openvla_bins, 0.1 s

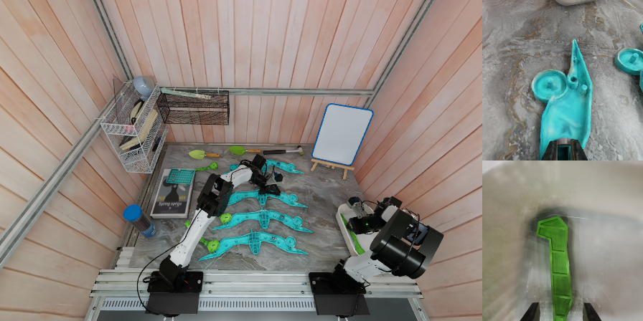R 497 294 877, -14 40 91, 97 -13 21, 31. L 186 162 980, 81 55 19, -33 70 -63, 10. Camera 886, 1 -65 -76

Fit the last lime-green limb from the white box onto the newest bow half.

128 128 128 128 128 128 82 128 128 128 128 128 128 16
